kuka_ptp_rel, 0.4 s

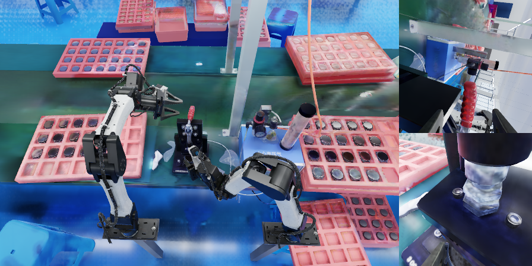R joints 62 119 46 50 24 10, 289 91 55, 75 56 -35, 59 -81 -1, 51. L joints -2 106 97 -55 72 -36, 396 138 279, 11 -95 -28, 20 -26 95, 55. Camera -196 35 978, 56 2 -83, 3 -100 0

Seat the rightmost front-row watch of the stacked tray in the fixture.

R: PTP_REL {A1 0.06, A2 -0.13, A3 -0.03, A4 -0.35, A5 0.10, A6 0.05}
R: GRIP(47.9)
L: GRIP(52.2)
